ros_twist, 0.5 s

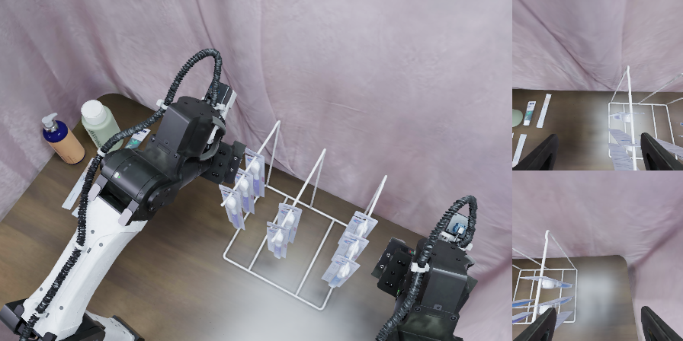R 341 -186 366, 73 -4 -69, -4 -100 2, 77. L 375 189 368, 72 3 -69, 2 -100 -1, 78. Camera 64 -43 1063, 38 20 -91, 46 -89 0

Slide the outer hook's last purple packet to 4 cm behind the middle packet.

right_twist: {linear: {x: 0.001, y: 0.001, z: 0.000}, angular: {x: 0.00, y: 0.00, z: 0.00}}
right_gripper: {position: 0.078}
left_twist: {linear: {x: -0.032, y: 0.054, z: -0.004}, angular: {x: -0.01, y: -0.01, z: 0.00}}
left_gripper: {position: 0.078}
